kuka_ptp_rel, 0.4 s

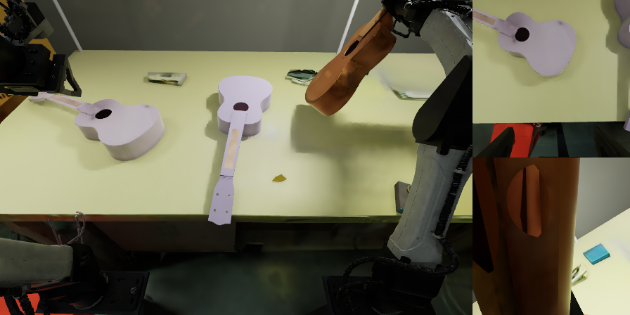R joints -12 128 132 -13 -3 30, 651 -425 366, 98 -15 -15, -21 -84 -49, 20. L joints 13 77 99 -83 6 12, 278 348 311, 50 1 -87, 1 -100 0, 80. Camera -85 -3 553, 65 1 -76, 2 -100 0

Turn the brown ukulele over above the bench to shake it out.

R: PTP_REL {A1 -9.17, A2 6.71, A3 -3.03, A4 2.55, A5 -16.91, A6 20.09}
R: GRIP(0.0)
L: GRIP(80.1)
